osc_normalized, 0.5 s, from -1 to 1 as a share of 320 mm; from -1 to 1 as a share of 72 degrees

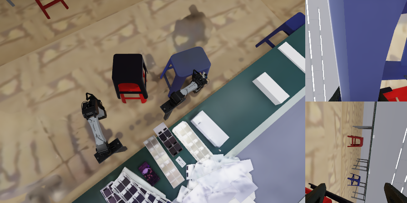R -504 -216 -89, -97 -12 -22, -22 -4 97, 92. L -171 765 -253, -93 37 -8, 8 -3 -100, 39. Camera 170 -24 1270, -21 16 -96, 60 80 0

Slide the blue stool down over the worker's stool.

[-0.003, 0.000, 0.002, 0.001, 0.002, 0.000, -1.00, 0.001, -0.029, 0.197, -0.020, -0.007, -0.011, 1.00]
